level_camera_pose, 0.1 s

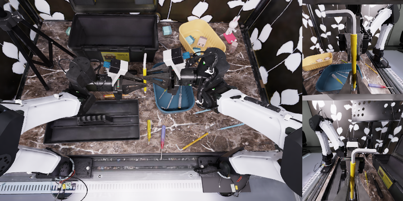R 3 436 258, -100 0 0, 0 0 100, 13. L -13 482 257, 100 0 1, 1 -1 -100, 9. Camera 700, 3 93 38, 100 -3 0
R501609314400500500500500600013 L497621314600500501501499400009

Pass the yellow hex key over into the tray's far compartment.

R501609314400500500500500600030 L497621314600500502502499400000
